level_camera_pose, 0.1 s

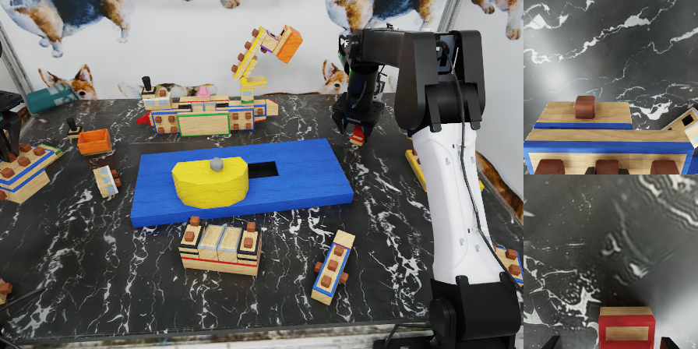R 234 482 691, 11 98 17, 81 1 -58, 57. L -437 356 453, 0 100 -2, 33 2 94, 13. Camera 505, 0 67 74, 100 0 0
R559620423511598517581501442057 L391589363500600498533502594013

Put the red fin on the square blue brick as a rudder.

R560622422512598515581500441057 L391589363500600498533502594000
